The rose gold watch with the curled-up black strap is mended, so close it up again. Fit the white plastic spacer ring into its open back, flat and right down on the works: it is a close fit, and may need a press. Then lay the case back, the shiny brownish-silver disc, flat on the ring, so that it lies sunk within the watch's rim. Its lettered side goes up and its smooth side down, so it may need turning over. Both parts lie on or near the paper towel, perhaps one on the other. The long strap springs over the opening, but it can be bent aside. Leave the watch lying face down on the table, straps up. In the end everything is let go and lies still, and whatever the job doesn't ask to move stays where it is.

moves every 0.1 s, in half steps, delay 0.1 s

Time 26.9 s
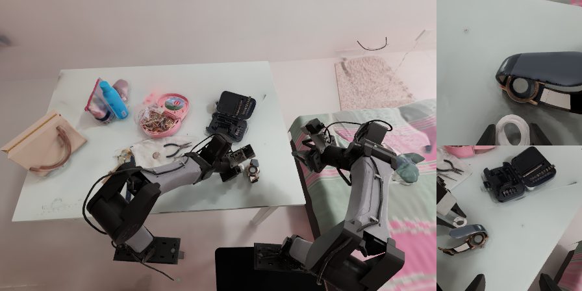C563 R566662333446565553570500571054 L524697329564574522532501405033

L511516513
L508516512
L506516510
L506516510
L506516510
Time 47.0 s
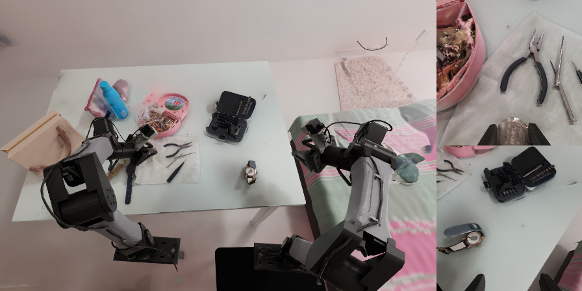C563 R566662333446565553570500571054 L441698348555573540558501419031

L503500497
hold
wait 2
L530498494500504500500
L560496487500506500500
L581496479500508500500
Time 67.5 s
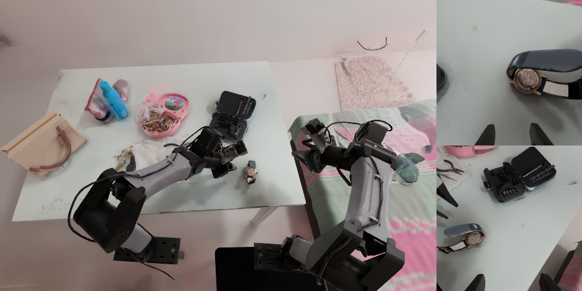C563 R566662333446565553570500571054 L517692330565574520529501404035

hold
hold
hold
hold
hold
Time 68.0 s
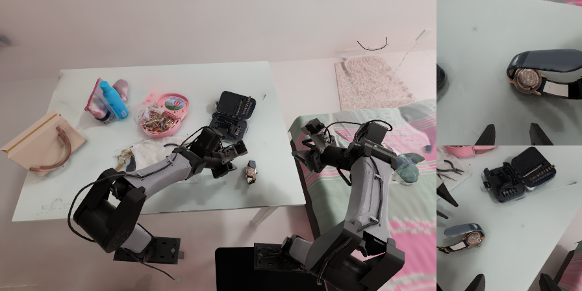C563 R566662333446565553570500571054 L517692330565574520529501404035

done
